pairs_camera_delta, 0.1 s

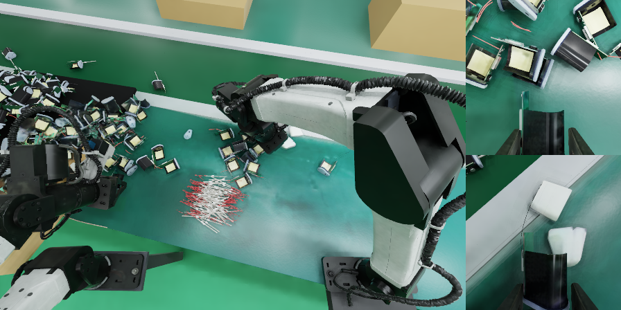R 119 -46 589, 44 15 89, 56 73 -40, 41. L -304 75 519, 9 -3 100, 99 15 -8, 41. Camera 557, -1 -41 -91

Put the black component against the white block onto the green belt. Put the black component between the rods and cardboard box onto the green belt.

R: position x=-5 y=-14 z=-20 rotation rx=+2.0 ry=-1.8 rz=+0.8 grip=-5 | L: position x=+0 y=-7 z=-5 rotation rx=+1.3 ry=-0.1 rz=+0.0 grip=-5
